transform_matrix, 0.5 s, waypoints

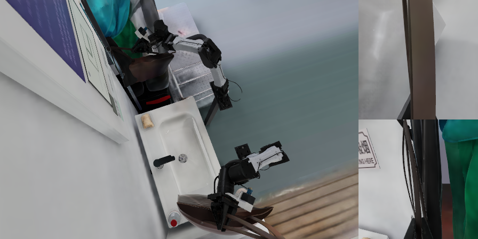R 460 -514 331, 96 27 3, 28 -96 -10, 9. L 347 384 650, 48 79 37, 62 -61 49, 15. Camera 431 208 1438, -8 -24 -97, -95 31 0
right matrix: 0.004 0.275 0.961 0.460 -0.107 -0.956 0.274 -0.514 0.994 -0.104 0.026 0.331; gripper: 0.009
left matrix: -0.618 0.622 0.481 0.347 0.004 -0.610 0.793 0.384 0.786 0.491 0.374 0.650; gripper: 0.015

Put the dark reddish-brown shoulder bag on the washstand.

right matrix: 0.149 0.244 0.958 0.440 -0.094 -0.961 0.259 -0.509 0.984 -0.129 -0.120 0.364; gripper: 0.000
left gripper: 0.000
